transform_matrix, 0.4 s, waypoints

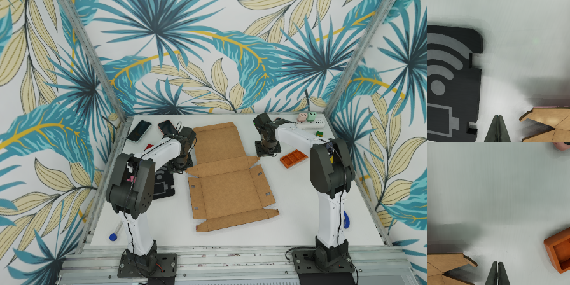R 434 -174 60, 25 -10 -96, 5 -99 11, 0. L 364 221 60, 20 18 -96, 30 -95 -11, 0. Camera -128 65 859, 62 0 -78, -2 -100 -2
right matrix: 0.967 0.045 0.251 0.434 0.072 -0.992 -0.100 -0.174 0.244 0.115 -0.963 0.060; gripper: 0.000
left matrix: 0.932 0.304 0.199 0.364 0.270 -0.946 0.179 0.221 0.243 -0.113 -0.964 0.060; gripper: 0.000

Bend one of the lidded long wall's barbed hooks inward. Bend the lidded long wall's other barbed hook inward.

right matrix: 0.969 0.050 0.241 0.433 0.076 -0.992 -0.100 -0.165 0.234 0.116 -0.965 0.024
left matrix: 0.932 0.306 0.194 0.366 0.273 -0.945 0.180 0.211 0.239 -0.115 -0.964 0.025
